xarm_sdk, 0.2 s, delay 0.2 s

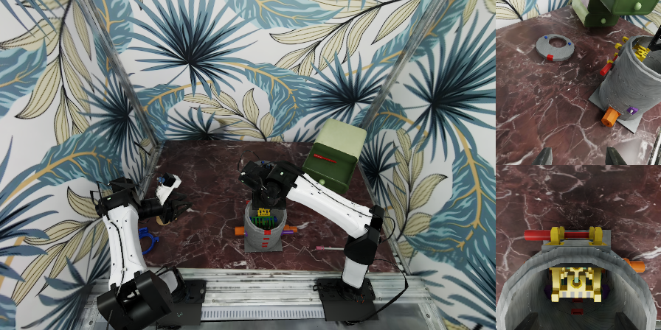R 240 -15 231, 26 0 -96, 1 -100 0, 55. L 238 265 253, 45 -74 -50, -78 -60 19, 39. Camera -99 68 890, 61 -2 -79, -1 -100 2
right.set_servo_cartesian([240.4, -14.9, 231.4, -180.0, -15.4, 0.7])
right.set_gripper_position(527)
left.set_servo_cartesian([237.6, 265.5, 253.4, 159.4, -57.8, -34.5])
left.set_gripper_position(373)

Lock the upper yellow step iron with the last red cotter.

right.set_servo_cartesian([270.3, -34.1, 241.8, -182.1, -16.1, 8.4])
right.set_gripper_position(148)
left.set_servo_cartesian([237.6, 265.4, 253.5, 159.5, -57.9, -34.6])
left.set_gripper_position(382)
